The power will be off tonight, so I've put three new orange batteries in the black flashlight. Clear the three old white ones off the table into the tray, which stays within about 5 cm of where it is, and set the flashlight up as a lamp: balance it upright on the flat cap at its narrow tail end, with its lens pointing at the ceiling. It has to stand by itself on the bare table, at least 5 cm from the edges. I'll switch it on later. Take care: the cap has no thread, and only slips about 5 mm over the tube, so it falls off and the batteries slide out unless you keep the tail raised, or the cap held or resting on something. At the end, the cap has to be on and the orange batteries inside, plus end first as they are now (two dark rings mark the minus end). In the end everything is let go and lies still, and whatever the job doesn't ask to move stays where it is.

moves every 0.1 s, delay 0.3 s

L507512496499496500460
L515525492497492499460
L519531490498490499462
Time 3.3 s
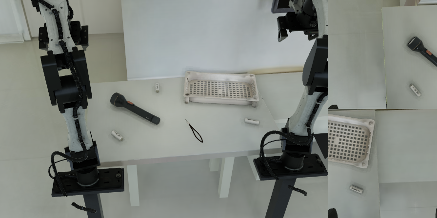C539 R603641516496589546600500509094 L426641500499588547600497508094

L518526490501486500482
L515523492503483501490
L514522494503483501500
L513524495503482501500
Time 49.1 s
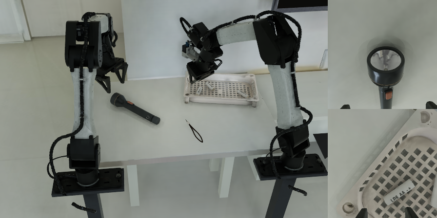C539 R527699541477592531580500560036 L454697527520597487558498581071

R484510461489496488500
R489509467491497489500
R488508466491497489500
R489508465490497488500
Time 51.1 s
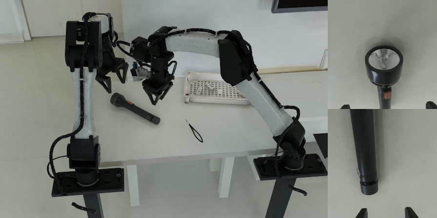C539 R493698507494600503558501581036 L455697527521597487558498581071

R508507480494500491500
R511507482495501491500
R512507485495502492500
R512507487496502492500
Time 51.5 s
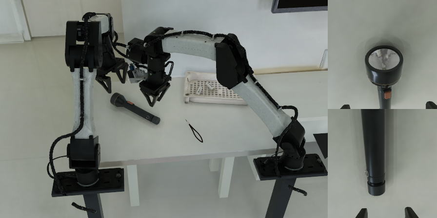C539 R491699505495600501557502582036 L455697527521597487558498581071

R511507487496502493500
R511507487496502493500
R509506489496501493500
R508506491497501494500
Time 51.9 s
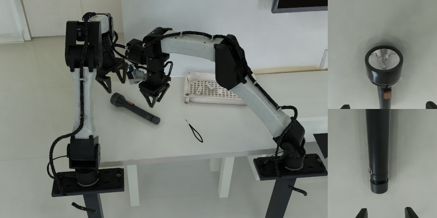C539 R491699504496600500557502582036 L455697527521597487558498581071

R505504495498501496500
R503500498
R501498500
R500498501
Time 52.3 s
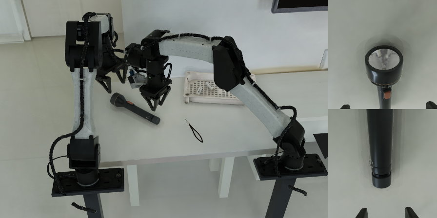C539 R493701502502600497558501582036 L455697527521597487558498581071

R500498501
R500498501
R500498501
R500498501
R500498501
R500498501
R500498501
R500498501
R493511505498499503510 L502513501
R488521509496498505510 L503523503500499500500
R484529511494498506505 L504531503
R483533512494497505500 L504530503499498500500
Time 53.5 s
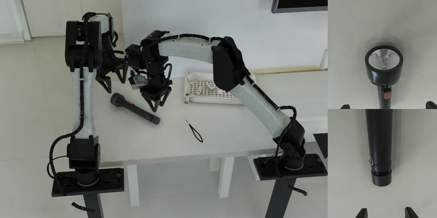C539 R493701501503600496558501581038 L455697527521597487558498581071

R487532511496498503500 L504525501
R490525508498498503500 L504519499499499500500
R492518505499498502500 L504516497
R493517504499498502500 L504514497498499500500
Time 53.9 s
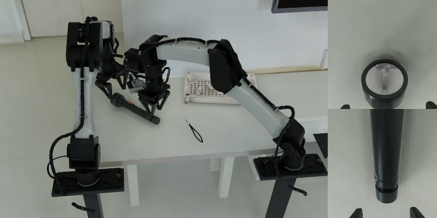C539 R491707502501600491558507581046 L455705528521597486558499582071

R496518503 L504512496
R498519501498497500500 L504510497
R500520499497497498500 L503510497
R502521497497497497500 L503510498
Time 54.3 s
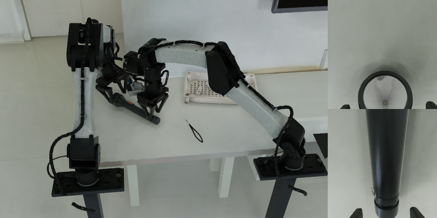C539 R489710502500599490558508581046 L455709527521597486558500582071

R503521496497498497500 L503511498
R503518498497498497500 L503509498
R502515499498498498500 L503507497
R500513500 L503504496
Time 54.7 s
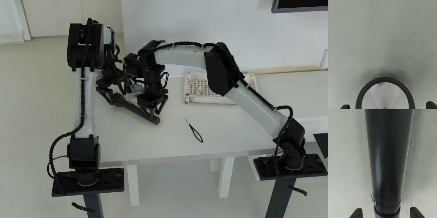C539 R490712502501599489557509581046 L455711527521597486557500582071

R500512501 L503504496
R500512501 L503504496
R500512501 L503503496
R500511501 L503503497
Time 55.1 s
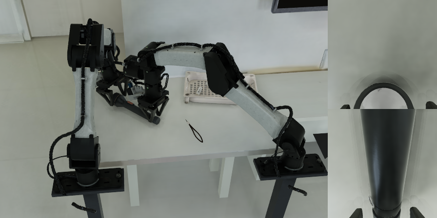C539 R490713502502599488557508581046 L455712528521597486557500582071

R499507501 L502501498
R498502501
R498499501
R498499501
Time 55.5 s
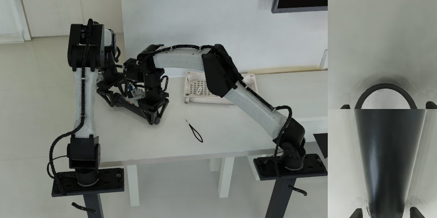C539 R491716501504599487556509582046 L455713527521597485557501582071

hold
hold
hold
R500499500500500500492 L500500500500500500492
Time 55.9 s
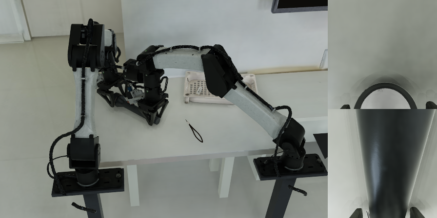C539 R490716501503599487556509583046 L456713527521597485557501582071

R500499500500500500492 L500500500500500500492
R500499500500500500484 L500500500500500500484
R500499500500500500484 L500500500500500500484
R500499500500500500484 L500500500500500500484
R500499500500500500484 L500500500500500500484
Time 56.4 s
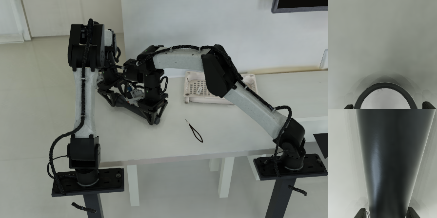C539 R490716501503599487556509583035 L456713527521597485557501582062

R500499500500500500484 L500500500501500500484
R500499500500500500492 L500500500500500500492
R500499500500500500492 L500500500500500500492
R500499500500500500492 L500500500500500500492
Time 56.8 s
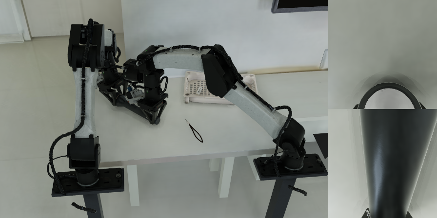C539 R490716501503599487556509583027 L456713527521597485557501582049

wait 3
R490492507503501504490 L500498497
R480486514505501507490 L500496495499500501490
R471480521508501510490 L500495493498501502490
R463476527510501514490 L499493490498501502490
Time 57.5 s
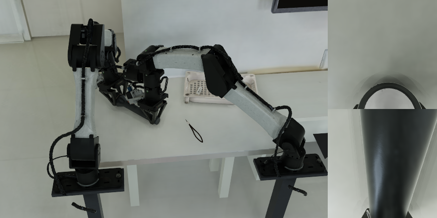C539 R490716502503599487556509583027 L456713527521597485557501582049

R468476522513502519490 L499482492501501505490
R473479518514502520490 L502482492500501504490
R482477512517503523490 L505472492503503505490
R482465513519504525490 L504458497507504507490
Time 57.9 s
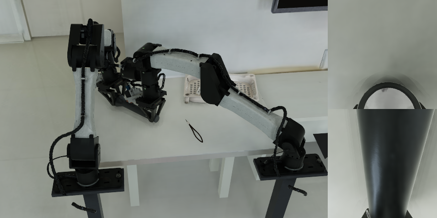C539 R489715502506599486556508582027 L454713527519597485557502582049

R484460514520506526490 L502445503511504510490
R478456520521507526490 L502437510517504512490
R476457522522508526490 L501435515520504513490
R476461522522508526490 L502442513520504514490
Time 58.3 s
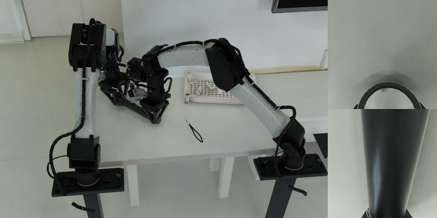C539 R491715501496600491556509583027 L457711526516598487558502581048

R478465520522509526490 L504449511519505514490
R480466519522509526490 L506453507519505515490
R480466520523510526490 L507454506520505515490
R481465521524511527490 L508453504521505515490
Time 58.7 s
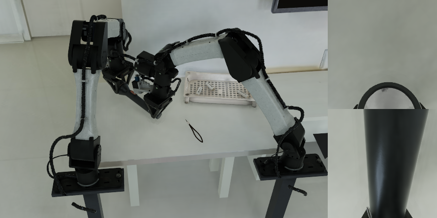C539 R491710503481598504558508581027 L459699529505600500563497578048

R481463521524511528490 L509452504522505515490
R482461522525512528490 L510451503523505514490
R483459522525512528490 L511451502524505514490
R484458522526513529490 L512451501524505514490
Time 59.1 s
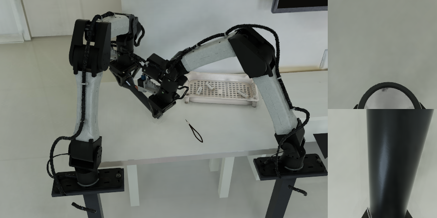C539 R493710503469594517561506579027 L464691529493599514569495572048

R485457522526513530490 L513451500524506514490
R487456522526513530490 L514452499524506513490
R488455522525513530490 L514452497525506512490
R490454521525514529490 L514453495525506511490
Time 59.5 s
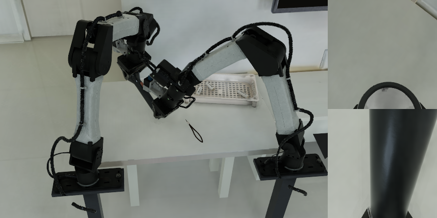C539 R494710503459585532565503576027 L470683528482593531575493565048

R491454520525514529490 L515453493525506511490
R494459518524514527490 L515455492524506510490
R496464517523514526490 L515456491523506509490
R498466516522514525490 L514458489522506509490
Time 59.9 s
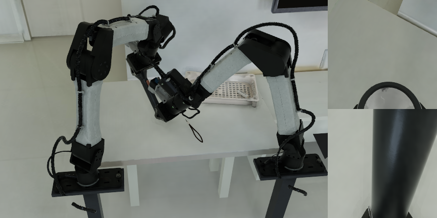C539 R494710504450573547569500573027 L477677525474583549582492557048

R498470515521513524490 L514461488522506509490
R498471514520513524490 L514464488521506507490
R499470513519512524490 L515464489521506505490
R501474512518511522490 L514469489519506504490
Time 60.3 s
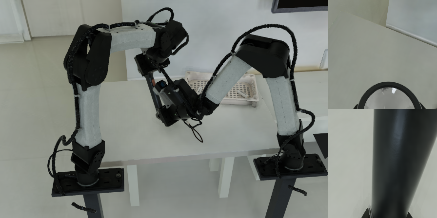C539 R495710504446559560573498568027 L484672521470571563587493549048

R502478510517511520490 L514474489518507503490
R503486508514509516490 L511481490515506503490
R504489506512507513490 L507485492512505502490
R505489506510506511490 L506484495510504502490
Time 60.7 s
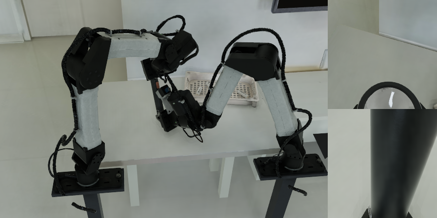C539 R495712505444545569577498564027 L489671517469560574591495542048

R505490504507505509490 L504486497507503501490
R505492504505504507490 L504491498505502500490
R506493504504504505490 L503494499503502500490
R506494503503503504490 L503497499503502500490
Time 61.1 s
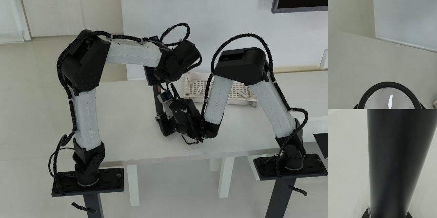C539 R495713505444536574579498561027 L490671514470553579593496537048

R505494503503503503490 L503500500
R505495503502502503490 L504503500501502500490
R504496502502502503490 L504506500
R504497502502502503490 L504507500
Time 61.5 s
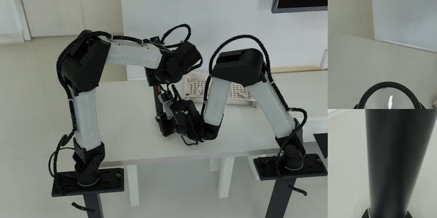C539 R495713505443534575579499561027 L491671513470551581593496537048

R504497501502502503490 L504506500
R504496502502502503490 L504506500
R504496502502502502490 L504506500
R504496502502502502490 L504506500
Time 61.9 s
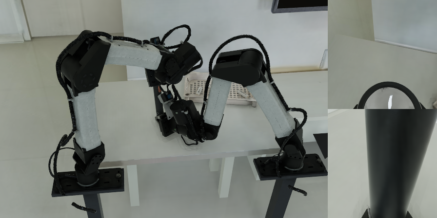C539 R495713505443534575579499561027 L491671513470550581593496536048

R504496501502502502490 L504506500
R504496501502502502490 L504506500
R504496502502502502490 L504506500
R504497502502502502490 L504506500
R504497502 L504506499
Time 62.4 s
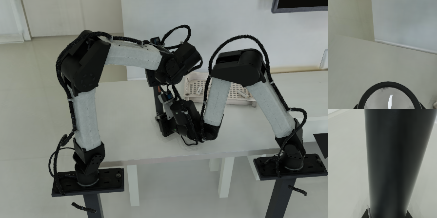C539 R495713506443534575580499561027 L491671513470550581593496536048

R504497502 L504506499
R503497502 L504506500
R502497501 L503506500
R501497501 L503506499
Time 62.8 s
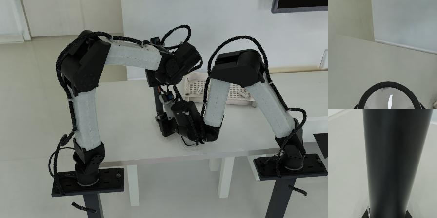C539 R495713506443532575580500560027 L491671513471550581593496536048

R501497501 L503506499
R501497502 L502505499
R501497501 L502505499
R500497501 L502505499
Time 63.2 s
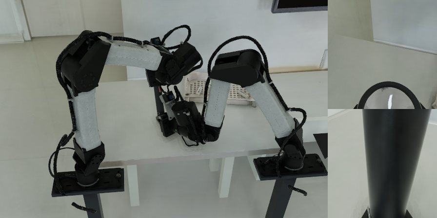C539 R495713506443532576580499560027 L491671513471550582593496536048

R499497500 L502506499
R500498501 L501505499
R499498501 L501505499
R499498501 L501505499
R499498500 L501505499
R499497500 L501505499
R499498500 L501505499
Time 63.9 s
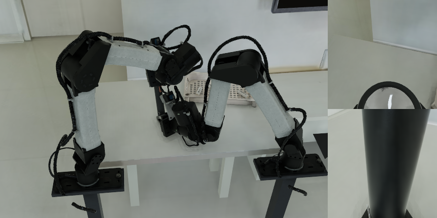C539 R496713506444532576580499559027 L491671514471550582593495536048

R499498500 L501505499
R499498500500500500520 L501505499
R499498500500500501520 L501505499
R498498499499499501514 L501505499
R496499498499497501500 L501504499
R495499497499497501500 L501504499
R495499497499497501500 L501504499
